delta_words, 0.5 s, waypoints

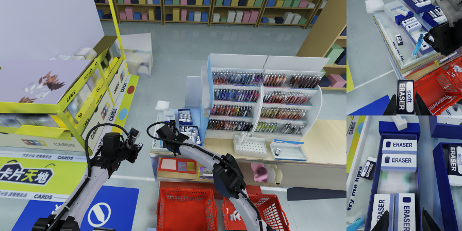R -8 802 545, -1 74 68, 100 0 1, 38. L -176 706 433, 41 62 66, 85 -1 -52, 20. Camera 892, 0 74 68, 100 0 0

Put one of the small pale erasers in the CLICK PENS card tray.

R right 10 up 70 tipaway 6 cw 3 tipleft 5 open 9 L right 1 tipaway 0 close 11
